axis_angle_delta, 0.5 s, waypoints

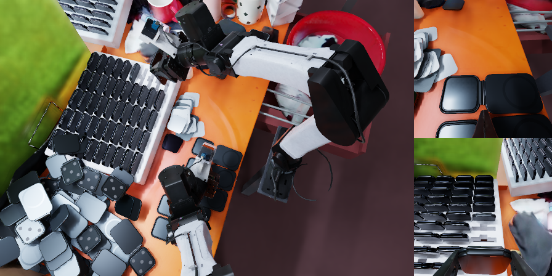R 406 -318 160, 80 8 -59, 8 -100 -2, 59. L 199 -141 28, -4 -81 -59, -100 4 2, 0. Camera 146 7 770, 11 -28 -96, -93 -36 0

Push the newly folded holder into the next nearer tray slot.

right position: 0.6 0.1 1.0; rotation: -0.20 -0.96 0.19 2.6; gripper: 4.7
left position: 0.0 0.0 0.0
